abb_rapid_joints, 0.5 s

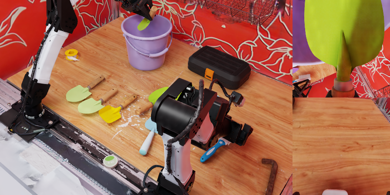R joints 5 83 17 39 16 -1, 351 -318 69, 88 -19 -44, -15 -98 13, 92. L joints -9 127 140 -76 28 -99, 484 152 253, 35 -53 -77, 91 0 41, 20. Camera -440 -563 856, 59 47 -66, 63 -78 1
T_ROB_R: MoveAbsJ [4.8,83.2,16.8,38.8,15.6,-0.7], vmax, fine, tool0;
T_ROB_R: g_MoveTo 91.8;
T_ROB_L: MoveAbsJ [-9.0,126.8,140.2,-75.9,28.1,-98.7], vmax, fine, tool0;
T_ROB_L: g_MoveTo 20.4;

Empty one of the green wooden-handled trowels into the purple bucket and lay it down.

T_ROB_L: MoveAbsJ [-14.7,112.4,127.5,-81.7,4.6,-94.2], vmax, fine, tool0;
T_ROB_L: g_MoveTo 8.7;
